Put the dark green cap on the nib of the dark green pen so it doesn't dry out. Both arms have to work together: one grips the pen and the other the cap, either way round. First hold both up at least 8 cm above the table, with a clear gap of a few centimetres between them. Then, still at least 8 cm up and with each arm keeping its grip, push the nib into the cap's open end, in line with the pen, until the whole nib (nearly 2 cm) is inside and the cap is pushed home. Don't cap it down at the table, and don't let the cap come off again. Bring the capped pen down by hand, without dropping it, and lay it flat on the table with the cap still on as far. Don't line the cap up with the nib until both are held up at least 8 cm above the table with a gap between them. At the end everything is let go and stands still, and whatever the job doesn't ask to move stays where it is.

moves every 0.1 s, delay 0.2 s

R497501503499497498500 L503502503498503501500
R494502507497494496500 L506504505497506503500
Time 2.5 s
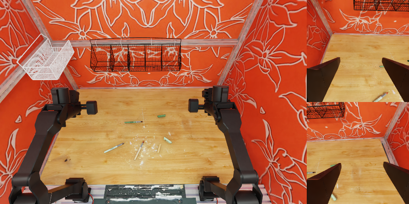C550 R563652371498562578600503500085 L411652367499563578600499502086

R488504513495488493495 L512508509495511506493
R484506517493484491495 L516511512493514507493
R480509521492479489493 L520516514491518508492
R477512523492476489500 L523518515491521509500
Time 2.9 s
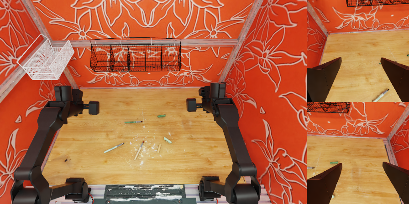C550 R560653374494566575599496512080 L414655370504567574600504491078

R475515523492474489491 L525520515491523509490
R474517523493474489500 L525520515492523508500
R473520521493474490491 L526523514492523507490
R473521520494473491500 L526524513493524507500
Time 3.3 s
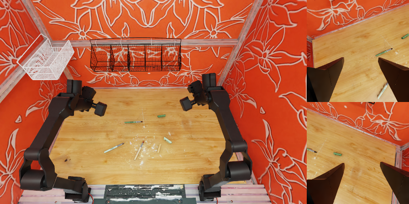C550 R551659383482576562588485544069 L423662375517577561592511461066

R473524519494473492492 L526525512493524506489
R473527519494472493500 L526527510493524506500
R472531517495472494492 L526530509494524505490
R472533515496472494500 L526532509494525504500
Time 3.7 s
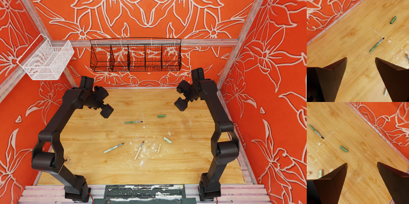C550 R540669391471585545563481575058 L434672380528585544573511432053

R472537513496472495492 L527535507494525503490
R473540512496472496500 L527537506494525503500
R473547509496471497493 L526543504494525503492
R473550508496471498500 L525547503494525502500
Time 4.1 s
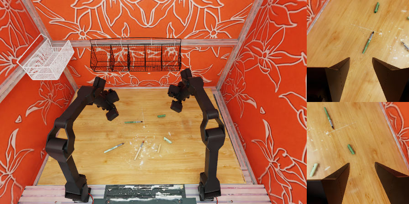C550 R529684397464590526528484595047 L444686383537590525545507411041

R478549505497476498500 L520545500495521501500
R483546502497480498500 L515541499497517501500
R490534501498487498500 L509531499498511501500
R494523501499491499500 L504523500498506501500
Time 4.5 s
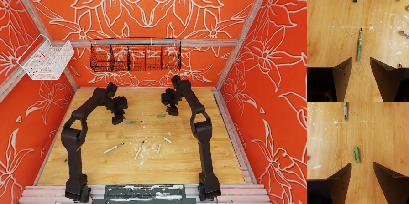C550 R520704399461592506491489599043 L453704384541591505514499401035

R497510500500496500500 L501510500
R500502501 L501503501
hold
hold
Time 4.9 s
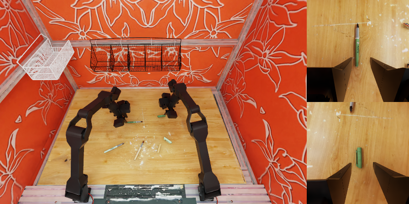C550 R518712399462592501481491598043 L455711383540592500506497400035

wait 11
R499506499 L500507502
R498513498499500499500 L500513504501501500500
R499521498498501499492 L500521504501500500493
R500523498498501499492 L500524503502500500493
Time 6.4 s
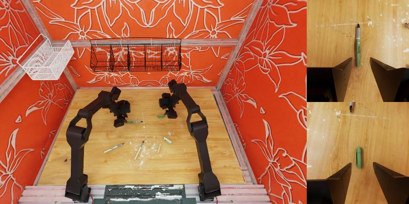C550 R518713399462592501481491598043 L455713384540592500506498400035

R500520498 L500520502501500500494
R500515499 L499515500
R500509500 L500508500
R500506500 L500504500
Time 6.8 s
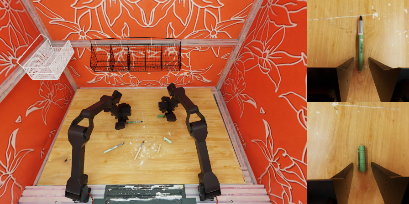C550 R518721398463593500482493598035 L455721385540591502505500400026

R500503499499500500465 L500502500500500500476
R500502499500500500465 L500501500500500500476
R500501500500500500481 L499500500500500500489
R499500499500500500487 L499501500500500500494
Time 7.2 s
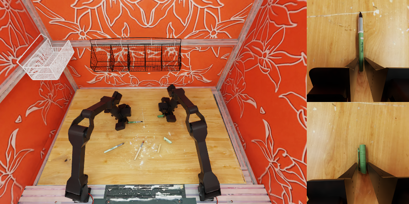C550 R518723398463593500482493598017 L455722385540591502505500400009

R500500500500500500487 L500500500500500500494
R501501499500500499487 L500501499500500500494
hold
hold
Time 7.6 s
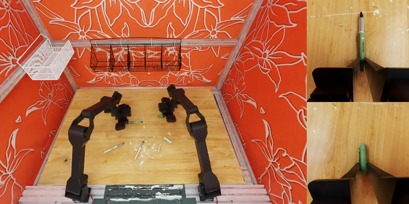C550 R518723398462593500482493598014 L455722385540591502505500400007

hold
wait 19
R500491498 L501494500
R500483496501500501490 L500488500
R494470492508500502490 L501477500500499501494
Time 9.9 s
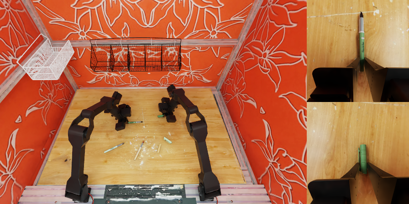C550 R518723398463593500482493598014 L455722385541591502505500400007

R488462490515500503490 L501469498
R481461487522500505490 L501462494499498502494
R479465484525500506490 L501458490498497502494
R478473481526501508490 L501458484497496503494
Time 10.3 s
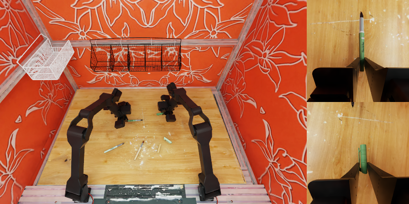C550 R515711395460591513482479596014 L456714384539592501506499400007

R479477477525501509490 L500460481497496503494
R482482472525500510490 L499463477497496504494
R485484469525500511490 L499464474497496505494
R489489469521500510490 L499472474497496505494
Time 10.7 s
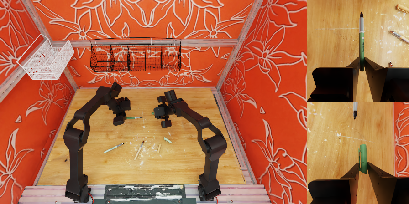C550 R506700387451576543487445583014 L456698377535594498511494401007

R492491471518501509490 L499479475497495504494
R495495479514501507490 L498489480498496503494
R497496486510500505490 L499496485498497503494
R499497493505500502490 L500499492
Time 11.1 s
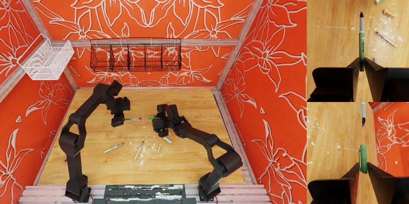C550 R502696375443554562496423564014 L456688368529596496517491402007

R500499497 L500498498
L500497501
hold
hold
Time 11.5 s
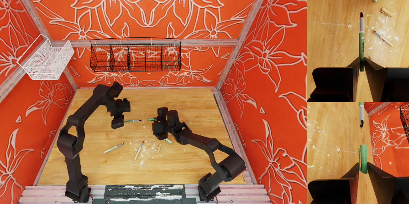C550 R502695373442548565499419559014 L456687365526596495520489403007

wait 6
R497500500 L502500500
R494499500 L506501500
R493500500 L508501500
R493500500 L507501501
R494499500 L506501501
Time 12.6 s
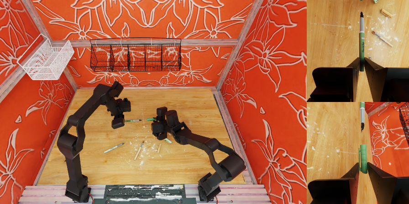C550 R500694373441548565499419558014 L457687365527596495519490402007

R495499500 L504501501
R498501500 L502500500
hold
hold
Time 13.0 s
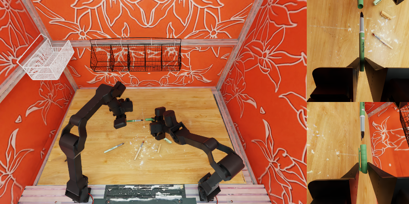C550 R498694372441548565499419558014 L459687365527596495519490402007

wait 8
R499499499499501501490 L502501501501500499494
R498499498 L503502501
R495499498 L506502501
R492499498 L508501501
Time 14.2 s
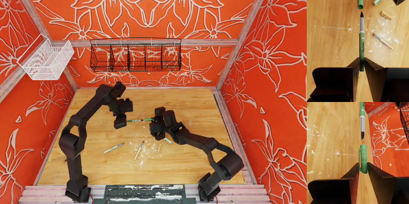C550 R498694372442548565500419559014 L459688365527596496519491402007

R489498498 L511501501
R488498498 L512501502
R487498498 L512502503
R487498497 L513502503
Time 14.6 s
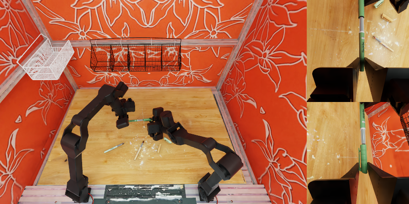C550 R494694371442548565500419559014 L463688366527596496519491402007

R489498497 L511502502
R490498498 L509501502
R491498498 L508500502
R491497498 L509500500
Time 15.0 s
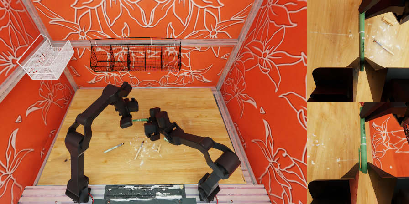C550 R491694371443549566500419559014 L466689367526597497520491402007

R493498497 L508499499
R494497497 L506500499
R497497498 L502499498
R501497499 L498499497
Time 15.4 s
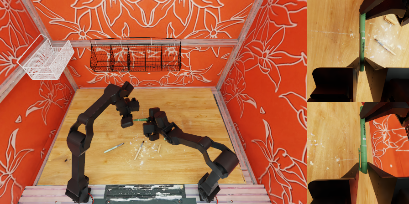C550 R491694372446550568501420559014 L466689368524597497521492403007

R503498498 L497499497
R504499499 L496499498
L498500499
hold
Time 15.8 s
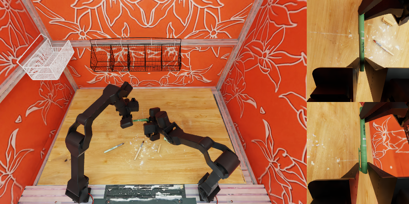C550 R491694371443549566500419559014 L466689367526596496520491402007

hold
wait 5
R499499500500500501528
R498499500500500501528 L501500500
R501499497500500500524
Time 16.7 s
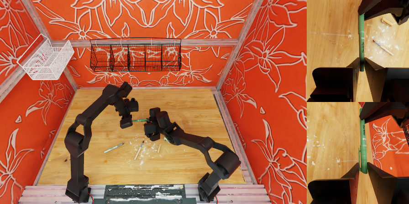C550 R491693371441548565500419559016 L466689366527596496520490402007

R504496494
R511490487 L498502507501501498494
R517485481 L495503513501502496494
R524482472 L489511523503504495494
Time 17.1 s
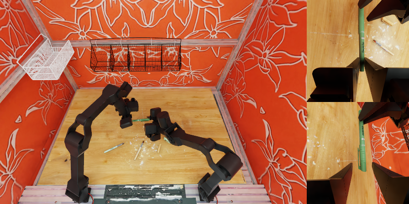C550 R492692369441547566501419559039 L466689367527596496519491402007

R528481466 L486517529504506494494
R532484463 L485528532505507494494
R532489461 L484536532505507494494
R528493465 L485543526504506494494
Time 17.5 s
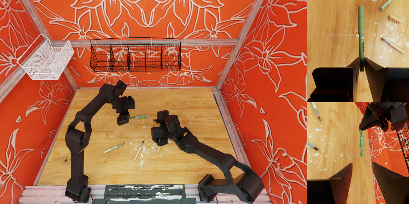C550 R502684358442547566501419559039 L461694376534594498513494401007

R524496470 L487547521504505495494
R517500478 L492543512503503497494
R511502484 L495538506502502498494
R505502492 L498527501
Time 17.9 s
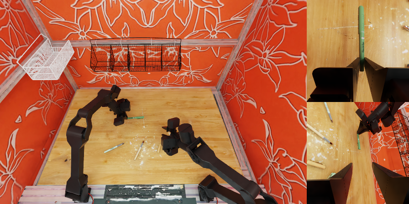C550 R513681345442547566501419559039 L455711385542591501505499400007

R501500497 L500518499
L500510499
L501507499
L501503500
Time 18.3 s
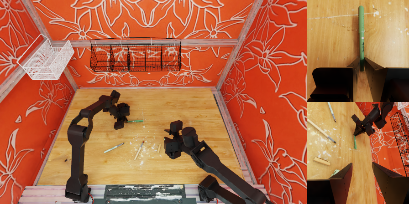C550 R515681342441547566501419559039 L454721386543590502504500400007

hold
hold
hold
hold
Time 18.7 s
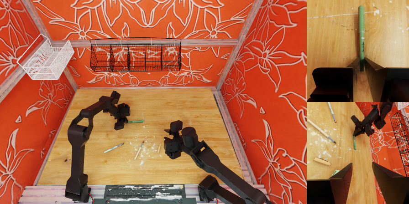C550 R515681342441547566501419559039 L454722386543590502504500400007

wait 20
L499500501500500500524
L500500500500500500524
L499495501500500500522
L498490500
L497478501
L496469500
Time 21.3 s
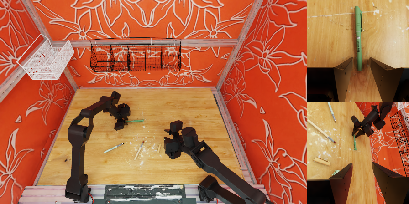C550 R515681342441547566501419559039 L454722385543590501504499400033

L495462500
L494461499
L494469500
L496477500
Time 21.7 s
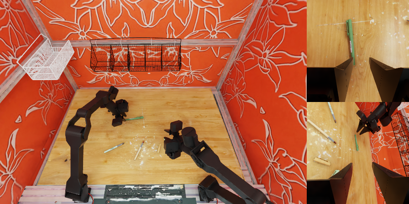C550 R515681342441547566501419559039 L452708386543590501504499400032

L499488499
L500495500
hold
hold
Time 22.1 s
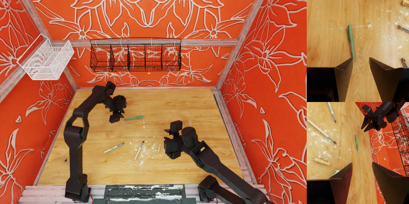C550 R515681342441547566501419559039 L451702386543590501504499400032

hold
hold
hold
hold
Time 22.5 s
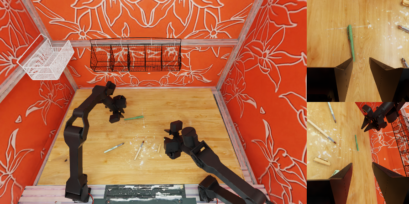C550 R515681342441547566501419559039 L451702386543590501504499400032

hold
hold
hold
hold
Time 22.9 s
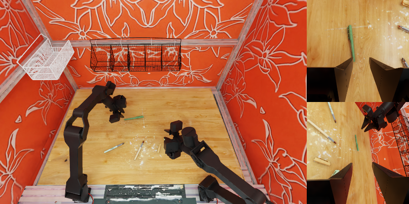C550 R515681342441547566501419559039 L451702386543590502504500400032

hold
hold
hold
hold
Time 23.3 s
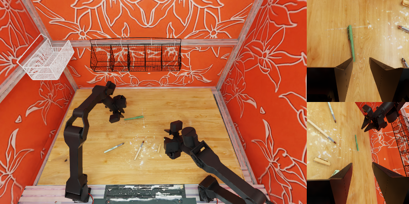C550 R515681342441547566501419559039 L451702386543590501504500400032

done
